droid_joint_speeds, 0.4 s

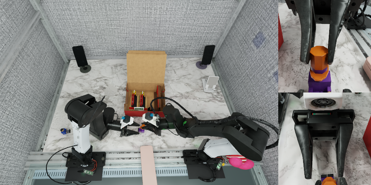R joints 50 77 19 27 -30 -13, 149 -1 79, 10 88 -46, 99 -14 -5, 17. L joints -33 113 11 77 63 19, 145 35 43, -13 -97 -19, -99 12 7, 41. Camera -144 30 856, 55 -1 -84, -2 -100 0

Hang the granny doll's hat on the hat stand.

[-0.01, 0.01, -0.01, 0.02, -0.01, 0.01, 0.98, 0.00, 0.00, 0.01, -0.01, 0.00, 0.01, 0.58]
